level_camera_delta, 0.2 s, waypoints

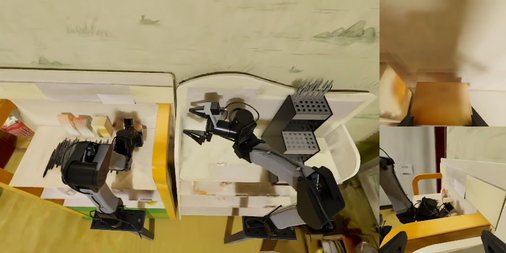R 15 588 403, -97 -5 22, 22 1 98, 91. L -250 854 517, 3 44 90, 100 -4 -1, 51. Camera 910, 2 84 54, 100 -2 0

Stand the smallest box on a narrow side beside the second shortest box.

R499500501500500500501 L500505499499498498523
